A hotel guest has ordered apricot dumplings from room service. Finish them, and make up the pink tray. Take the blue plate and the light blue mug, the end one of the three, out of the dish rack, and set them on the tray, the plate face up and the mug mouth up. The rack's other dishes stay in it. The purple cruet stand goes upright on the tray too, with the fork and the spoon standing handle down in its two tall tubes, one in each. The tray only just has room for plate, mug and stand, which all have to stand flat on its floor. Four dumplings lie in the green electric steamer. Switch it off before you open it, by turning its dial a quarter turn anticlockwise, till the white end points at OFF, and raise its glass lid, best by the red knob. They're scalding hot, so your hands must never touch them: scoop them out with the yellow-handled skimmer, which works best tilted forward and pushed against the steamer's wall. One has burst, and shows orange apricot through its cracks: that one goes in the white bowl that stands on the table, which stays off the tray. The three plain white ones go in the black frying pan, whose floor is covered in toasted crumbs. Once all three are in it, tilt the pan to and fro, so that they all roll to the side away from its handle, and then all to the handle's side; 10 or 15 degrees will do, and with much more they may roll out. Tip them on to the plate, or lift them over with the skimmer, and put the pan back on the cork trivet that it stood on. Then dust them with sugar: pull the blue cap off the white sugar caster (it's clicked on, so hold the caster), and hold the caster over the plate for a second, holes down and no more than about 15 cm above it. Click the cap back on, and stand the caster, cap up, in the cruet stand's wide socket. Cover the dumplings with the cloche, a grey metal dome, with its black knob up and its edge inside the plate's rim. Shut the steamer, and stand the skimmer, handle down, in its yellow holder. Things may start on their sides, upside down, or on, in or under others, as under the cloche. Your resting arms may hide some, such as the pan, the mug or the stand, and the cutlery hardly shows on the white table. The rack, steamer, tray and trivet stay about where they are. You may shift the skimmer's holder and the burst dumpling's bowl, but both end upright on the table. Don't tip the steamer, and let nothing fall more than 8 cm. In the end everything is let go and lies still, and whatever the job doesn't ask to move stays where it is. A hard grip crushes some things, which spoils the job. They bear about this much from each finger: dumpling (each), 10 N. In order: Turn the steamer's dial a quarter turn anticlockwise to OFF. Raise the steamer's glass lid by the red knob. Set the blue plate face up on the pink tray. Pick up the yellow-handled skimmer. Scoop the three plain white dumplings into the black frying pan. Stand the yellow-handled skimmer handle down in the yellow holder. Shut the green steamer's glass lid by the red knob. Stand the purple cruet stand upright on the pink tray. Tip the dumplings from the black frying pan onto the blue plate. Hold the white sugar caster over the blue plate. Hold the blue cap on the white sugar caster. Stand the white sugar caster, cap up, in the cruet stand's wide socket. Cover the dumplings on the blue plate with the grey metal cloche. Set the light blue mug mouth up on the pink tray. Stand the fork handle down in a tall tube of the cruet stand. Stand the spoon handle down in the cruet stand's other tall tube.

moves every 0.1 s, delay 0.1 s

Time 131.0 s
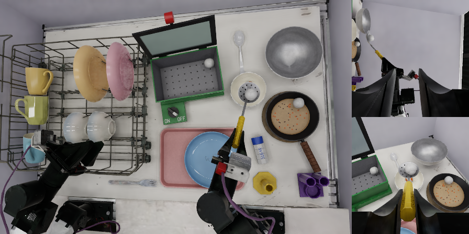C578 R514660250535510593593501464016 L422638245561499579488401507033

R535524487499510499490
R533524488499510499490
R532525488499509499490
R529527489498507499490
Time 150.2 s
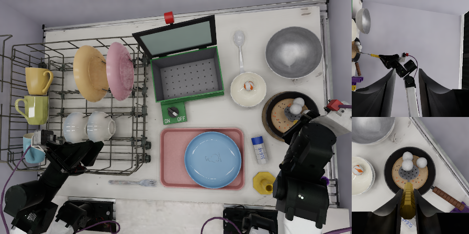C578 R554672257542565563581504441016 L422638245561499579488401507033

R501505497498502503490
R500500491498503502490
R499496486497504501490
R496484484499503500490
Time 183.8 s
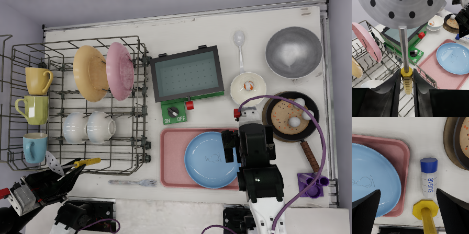C578 R520697240497593538599498512086 L410641232570513570571501429016

R537496479485494500500
R524498484488494501500
R524500484487494501500
R527500482487494501500
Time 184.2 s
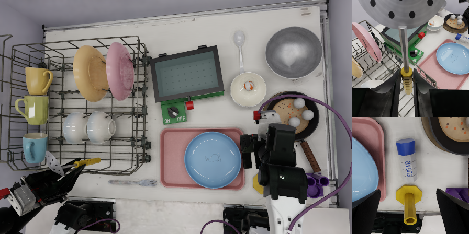C578 R532697233500597526599497512086 L410641232570513570571501429016

R535499481485495501500
R527499486488496501500
R527500485488496501500
R529500483487496501500
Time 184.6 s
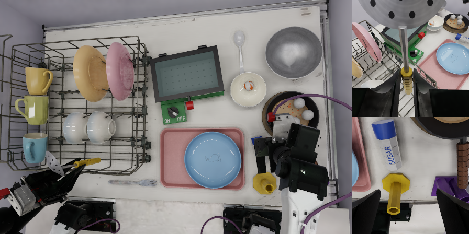C578 R541697229501599515599498512086 L410641232570513570571501429016

R539500480485498500500
R544500478484500500500
R542500478484499500500
R538500479485498501500
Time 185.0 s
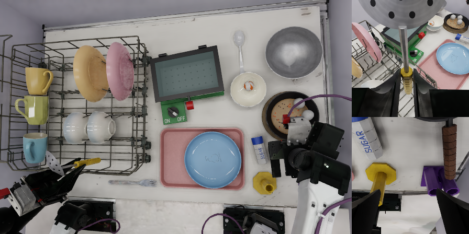C578 R554698223502600502600498508086 L410641232570513570571501429016

R527499483488497502500
R523500485490497502500
R519499487491498503500
R518500488491499503500
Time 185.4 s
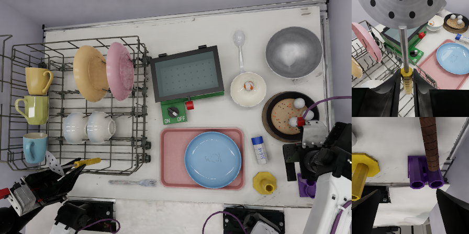C578 R562698220504600494600497508086 L410641232570513570571501429016

R517500489492500503500
R513500490493499503500
R511499491494499503500
R510499493494499503500
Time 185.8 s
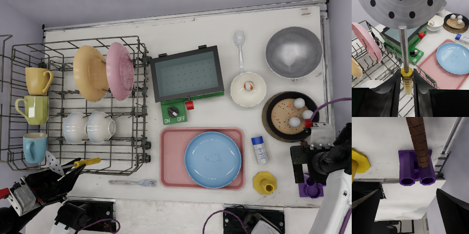C578 R567699217504599489600497507086 L410641232570513570571501429016

R510499493494499504500
R510500493494499504500
R508500493495500504500
R505499493495499504500
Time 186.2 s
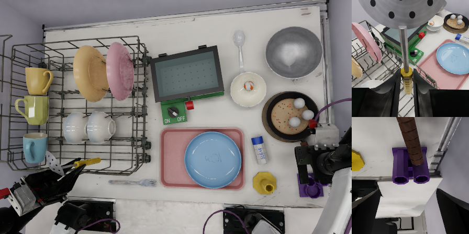C578 R570699217504599486600497507086 L410641232570513570571501429016

R502499495496499504500
R501499496497499504500
R501499496497499504500
R501499496497499504500
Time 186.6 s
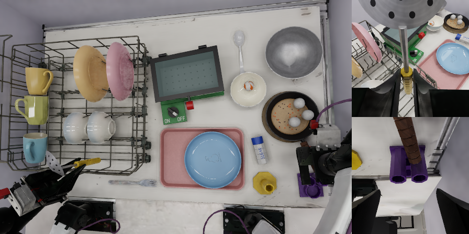C578 R570699216504599485600497507086 L410641232570513570571501429016

R500500497497499504500
R499500498498499503500
R498500499
hold
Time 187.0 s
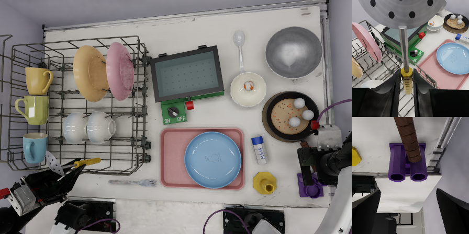C578 R571699215501598482600500508086 L410641232570513570571501429016

hold
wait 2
R504509503502501498500
R507519505504500497500
R506529501503500497500
